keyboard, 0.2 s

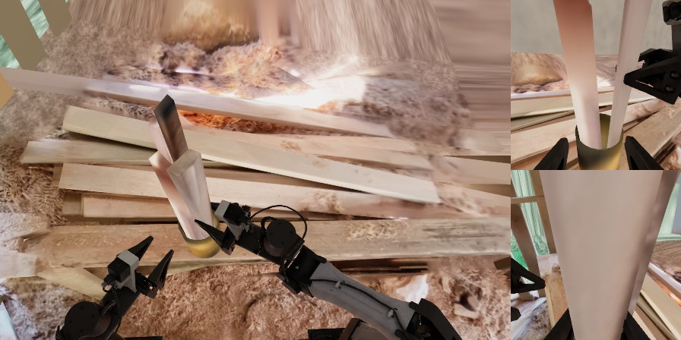R -73 673 256, -90 0 43, 43 -6 90, 41. L -173 711 189, 52 -3 85, 85 -3 -52, 56. Camera 979, 5 88 48, 100 -6 0

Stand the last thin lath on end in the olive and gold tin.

R> d1 f5 x41
